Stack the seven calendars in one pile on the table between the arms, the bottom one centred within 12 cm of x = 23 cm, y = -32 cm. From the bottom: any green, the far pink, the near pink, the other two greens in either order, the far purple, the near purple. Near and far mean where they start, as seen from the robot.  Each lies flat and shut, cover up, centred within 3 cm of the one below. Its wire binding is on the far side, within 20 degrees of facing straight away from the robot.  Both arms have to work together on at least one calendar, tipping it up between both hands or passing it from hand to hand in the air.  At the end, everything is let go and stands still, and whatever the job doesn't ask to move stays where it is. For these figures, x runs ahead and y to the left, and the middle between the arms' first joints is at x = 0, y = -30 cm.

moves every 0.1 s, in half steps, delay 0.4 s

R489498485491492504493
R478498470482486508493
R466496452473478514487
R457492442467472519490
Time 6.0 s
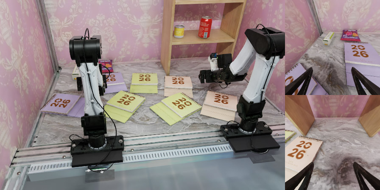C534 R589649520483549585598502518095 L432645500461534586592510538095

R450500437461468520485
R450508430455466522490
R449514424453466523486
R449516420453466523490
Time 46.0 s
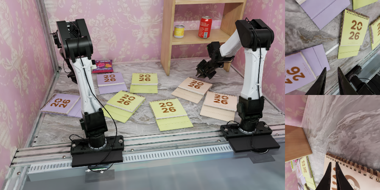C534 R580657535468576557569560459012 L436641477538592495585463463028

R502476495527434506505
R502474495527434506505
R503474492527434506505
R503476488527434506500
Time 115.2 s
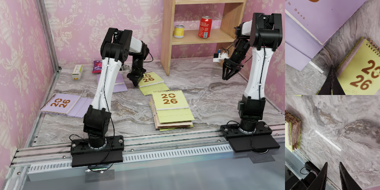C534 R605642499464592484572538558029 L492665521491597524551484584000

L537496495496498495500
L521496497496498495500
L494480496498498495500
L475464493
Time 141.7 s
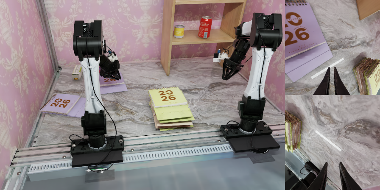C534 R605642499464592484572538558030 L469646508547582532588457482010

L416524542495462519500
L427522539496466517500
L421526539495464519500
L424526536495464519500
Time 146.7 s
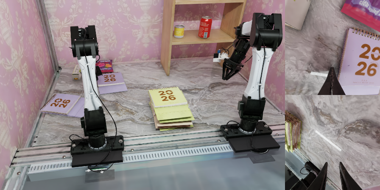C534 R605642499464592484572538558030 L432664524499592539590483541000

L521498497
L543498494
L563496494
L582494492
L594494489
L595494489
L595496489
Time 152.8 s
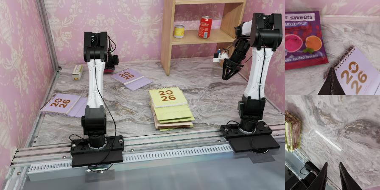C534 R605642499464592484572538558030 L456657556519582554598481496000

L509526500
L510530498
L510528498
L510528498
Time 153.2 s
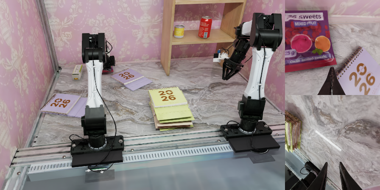C534 R605642499464592484572538558030 L451659556518582554598481497000

L508526499
L510526498
L510522498
L510518498
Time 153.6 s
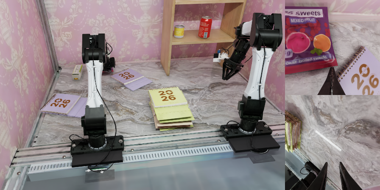C534 R605642499464592484572538558030 L452661556518582554598481497000

L508514499
L508514499
L510514498
L510512498
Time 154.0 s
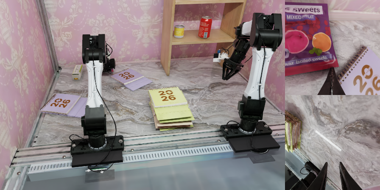C534 R605642499464592484572538558030 L452663556518582554598481497000

L507512497
L502510495
L501504497
hold
hold
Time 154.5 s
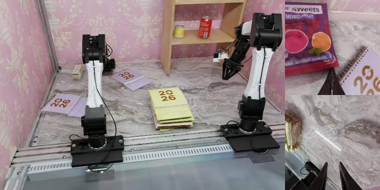C534 R605642499464592484572538558030 L452664557518582554598480497000

hold
hold
L511498484490506493500
L522494471484512488500
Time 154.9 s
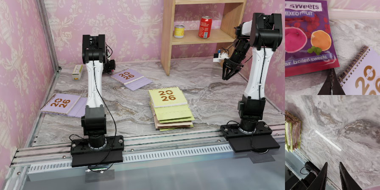C534 R605642499464592484572538558030 L452665557518582555598480497000

L535494456477516482500
L543492448472520477500
L549492443472520477500
L552494435472520475500
L549500437477516482500
L551500436480512485500
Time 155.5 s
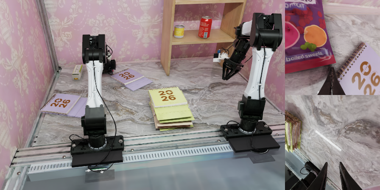C534 R605642499464592484572538558030 L454664554524584549597476494000

L541500445483508490500
L536494453485506491500
L512476482489504494500
L489464500490504493500
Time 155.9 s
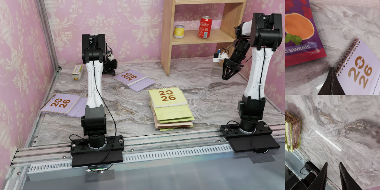C534 R605642499464592484572538558030 L458664549533585542594469489000

L490442502491504495500
L495432502496504495500
L497438488494502496500
L496446486494500496500
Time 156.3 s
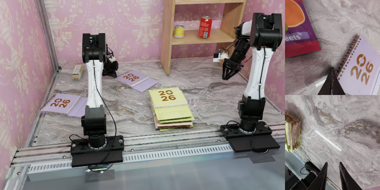C534 R605642499464592484572538558030 L460664546535585539594467489000

L501452493500506491514
L509458500509510485507
L518468507517518479507
L525476513524524474500
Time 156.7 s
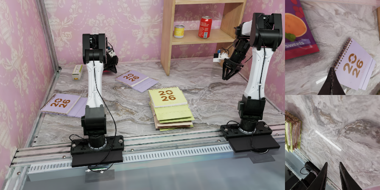C534 R605642499464592484572538558030 L461657547537586535593466487000

L531478517531528471509
L534476522534532468507
L533476525536532469510
L531476526535530469507
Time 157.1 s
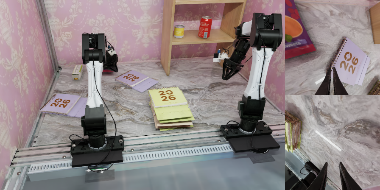C534 R605642499464592484572538558030 L463655546543583534590461482007

L524482520528524475500
L522488515523520477505
L519488513520518480505
L516488512520518480500
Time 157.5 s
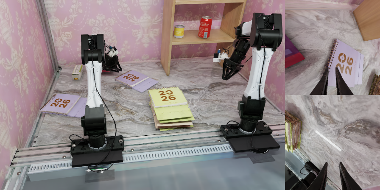C534 R605642499464592484572538558030 L467655548559572537581452465019

L516488511518518481500
L515484513520518480500
L508476514518512486500
L502470514515508489500
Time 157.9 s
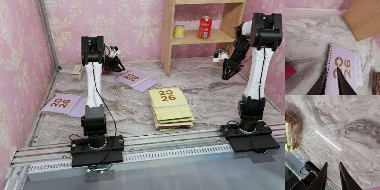C534 R605642499464592484572538558030 L471656550568563537572449453025

L499468512512504493500
L496470511510504493500
L496472511508502494500
L496474511508502494500
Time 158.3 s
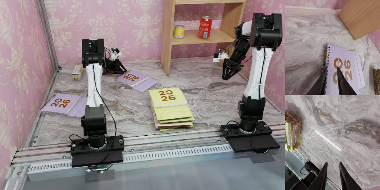C534 R605642499464592484572538558030 L473658550574557535566446447025

L495480509507502495500
L497488503
L500496500
hold
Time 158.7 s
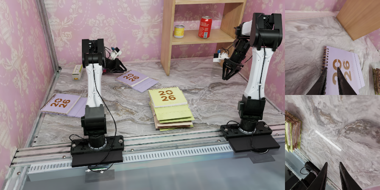C534 R605642499464592484572538558030 L473656551576555535564447445025

L502504499
L502504499
L502504499
hold
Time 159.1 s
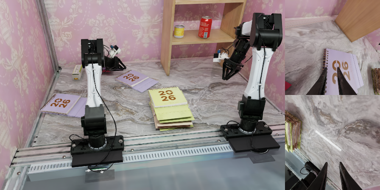C534 R605642499464592484572538558030 L473654552577552536563447443025

hold
hold
L492504506
L483510512
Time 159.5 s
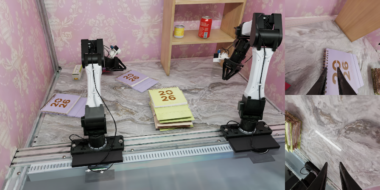C534 R605642499464592484572538558030 L473654552577552536563447443025

L484522509
L486532502
L491538495
L496538495
L497536497498500501500
L497536497497500503500
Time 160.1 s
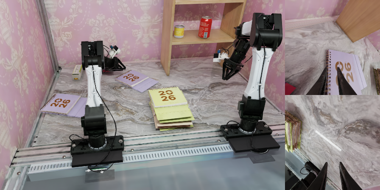C534 R605642499464592484572538558030 L472656554577552537563448442025

L500536496496500506500
L501532493497500508500
L503526492497498508500
L504532489496498511500
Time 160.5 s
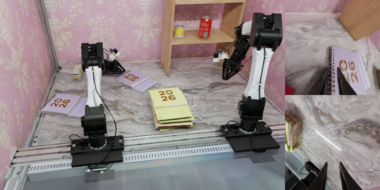C534 R605642499464592484572538558030 L471660554577553536563447443025

L501534488492496512500
L500536485489494514500
L500534485489494514500
L500534485489494514500
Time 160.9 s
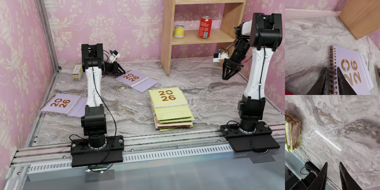C534 R605642499464592484572538558030 L471662553578552536562448442025

L500534485487494515494
L500534485486494513494
L502534484486494513500
L500532485486496513500
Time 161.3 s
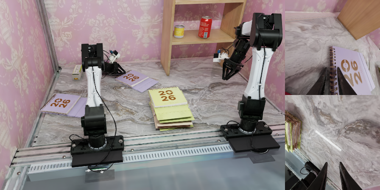C534 R605642499464592484572538558030 L472662554578551537561449440025

L500530485485496511500
L498530486487496510500
L499530487486496508480
L499528487487496506480
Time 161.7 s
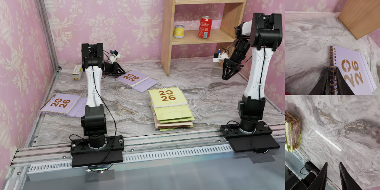C534 R605642499464592484572538558030 L472663554577552537562450440020

L493530490489496505485
L493530490489496505485
L493530490489496505486
L495528489489496505490
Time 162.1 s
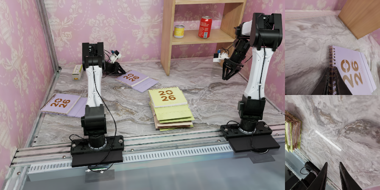C534 R605642499464592484572538558030 L472663553576554537564451441015

L493528490489496505490
L490516493492496501490
L488502497494496496490
L485492500495496493490
L481482502496496491490
L481482502497498493490
L487482501497498493490
L490484502499498492490
L489486505500498491490
L489486505500498491490
L491486504500500491490
L491486504500500491490
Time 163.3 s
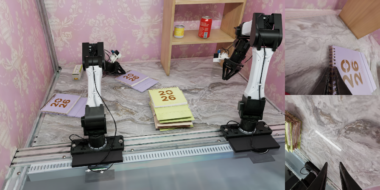C534 R605642499464592484572538558030 L472662553575555536564450442015

L491486504500500491490
L491486504501500493490
L493486505504500494490
L498486505
L501488508506500499490
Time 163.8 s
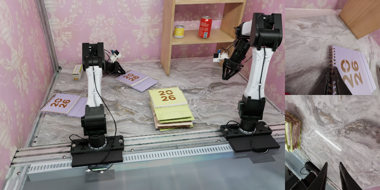C534 R605642499464592484572538558030 L472662553576555535564449442015

L505488507506502499490
L507488506506502499490
L507488506506502499490
L505488507506502499490
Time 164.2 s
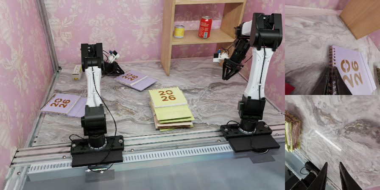C534 R605642499464592484572538558030 L470662552577554535563446444015

L504490505
L504490505
L506490504
L505492502
L504492500
L503490501
L503490501
L503490501
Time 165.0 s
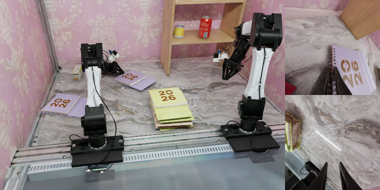C534 R605642499464592484572538558030 L470662553576553536564447444015

L503490501
L503492501
L500492500
L500492500
L503492501
L502462499
L500432500502498499490
L497392497502494499490
L494350496504490500490
L498322490504488500490
L504322479504488500490
L522378455499496503490
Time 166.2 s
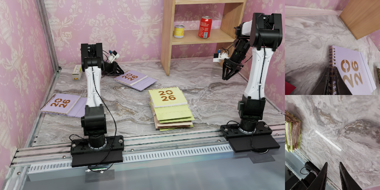C534 R605642499464592484572538558030 L470662552577554535563446445015

L540438437495506502490
L548484431490512502490
L561502430491518504490
L564496428497522503490
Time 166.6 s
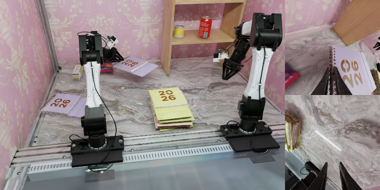C534 R605642499464592484572538558030 L470637552576551541565449444015

L561482430502524504490
L560470428506524504490
L560466428507526501490
L561472425506526499490
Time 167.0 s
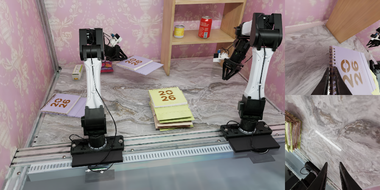C534 R605642499464592484572538558030 L478634542578553533562445443015

L564476426504526500490
L565480423504526500490
L563480424504526498490
L562480422504526498490
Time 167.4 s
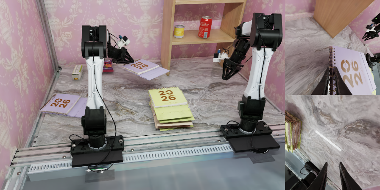C534 R605642499464592484572538558030 L486633532580555525557446438015

L560478423504526498490
L558480424502526499490
L559480421502526499490
L561482421499526498490
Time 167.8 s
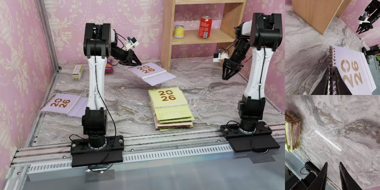C534 R605642499464592484572538558030 L498632521583555514547447429015

L559484420499526498490
L559484420499526498490
L559484420499526498490
L555484421497524499490
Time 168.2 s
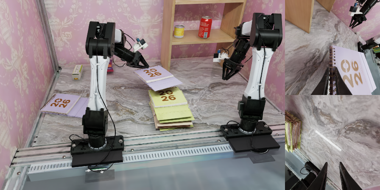C534 R605642499464592484572538558030 L507631510584555504537448423015

L555484421497524499490
L554486419497524499490
L538486437497518499490
L532486444497516499490
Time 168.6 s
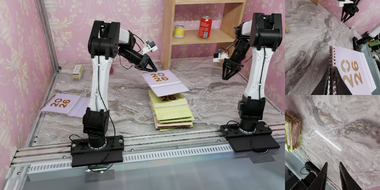C534 R605642499464592484572538558030 L518631500583555492527449418015

L528486450497514499490
L517502460497510499490
L507516471497506499490
L503526481
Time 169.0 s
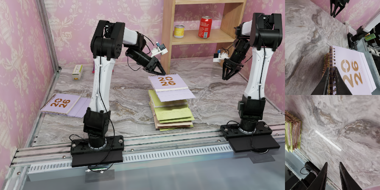C534 R605642499464592484572538558030 L526630490582555483518449416015

L500530491
L500528496504502498490
L502532495506502499490
L501534493
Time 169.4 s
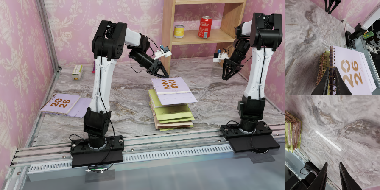C534 R605642499464592484572538558030 L529632485580555478514448416015

L502534495507502501490
L501530497507500501490
L499530498507500501490
L499526498506500504490
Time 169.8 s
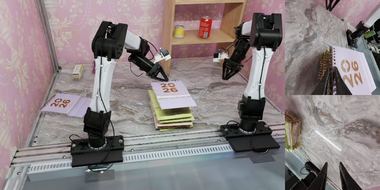C534 R605642499464592484572538558030 L529636485581555479513449415015

L500522500
L500516500
L497518497
L496518495499500507514
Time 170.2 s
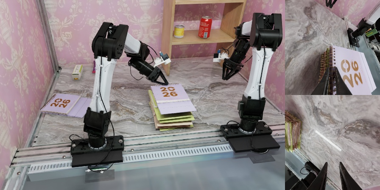C534 R605642499464592484572538558030 L529640484581555480512451414015

L496518495499500507507
L496516495499500507505
L496516495499500507500
L496516495498500505500
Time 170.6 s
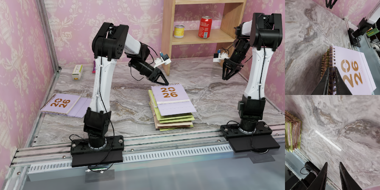C534 R605642499464592484572538558030 L530641484582554481511453413015

L494516496498498505500
L495516498498498505500
L496510500500498504507
L497502503502498504507
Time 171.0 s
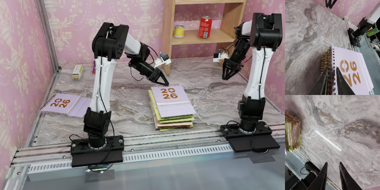C534 R605642499464592484572538558030 L530641484582554481511453412022

L493486503501500502505
L487472506
L485452506
L486434508
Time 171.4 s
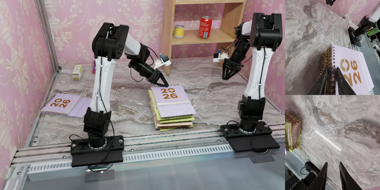C534 R605642499464592484572538558030 L529642484581556481512452413026

L488442507
L490454507
L493468503
L493476505
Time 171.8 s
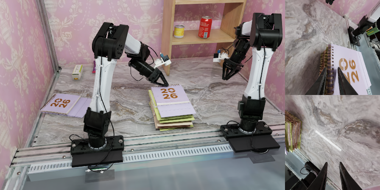C534 R605642499464592484572538558030 L529641483580557479512451414028

L495476509507500497500
L495474509507500497500
L498476510507500497500
L499480507505500498500
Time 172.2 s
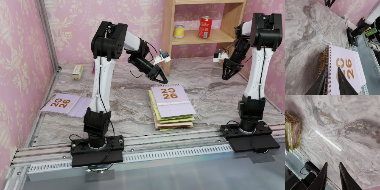C534 R605642499464592484572538558030 L528637483579557479513450414028

L501490502
hold
hold
hold
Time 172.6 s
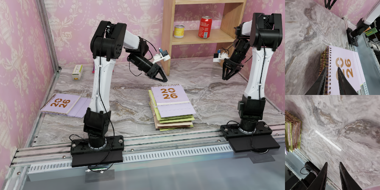C534 R605642499464592484572538558030 L528635484580557480512452413028

L477512517501492506500
L454522535502484514500
L456522535502484514500
L447528539502482519500
L444532542503482523500
L438538547502478525500
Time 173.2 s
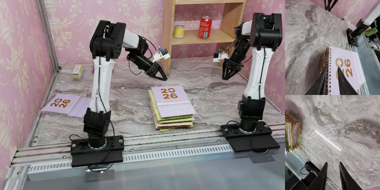C534 R605642499464592484572538558030 L526634485580557482514453413028

L426540556503476527495
L424544555501474528495
L426546555499474529500
L423552549498474529500
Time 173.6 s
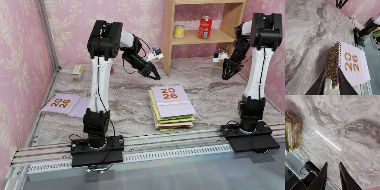C534 R605642499464592484572538558030 L518637491577563491525457413028

L419554544496474530500
L414558542493472529500
L439552529493480523500
L435552526490478522495
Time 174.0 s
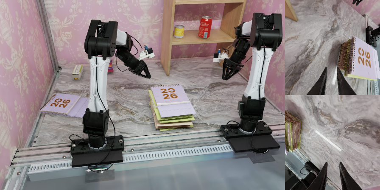C534 R605642499464592484572538558030 L506639500570572503540465415024

L431552528491478524495
L418552532492474526500
L432548525492478521500
L431548522490478522500
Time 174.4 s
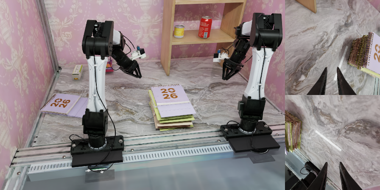C534 R605642499464592484572538558030 L495642505560579511553471420023

L429548522490478522500
L417550525492474526500
L432546519491478519500
L428546514490478522495
